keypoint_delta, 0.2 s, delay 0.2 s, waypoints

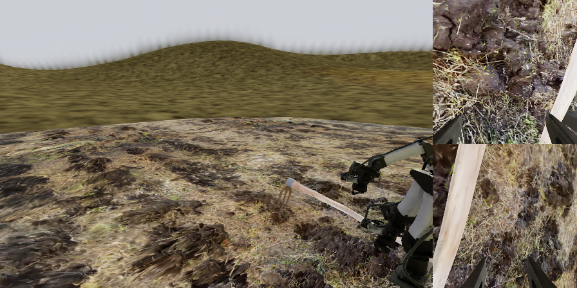R 825 576 1402, -9 78 62, 41 -53 74, 42. L 800 716 1079, 10 84 53, 65 -46 60, 91. Camera 876, 0 20 98, 100 0 0

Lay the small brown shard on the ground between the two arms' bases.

R536504536512519445504545451 L446481499516495498500501506
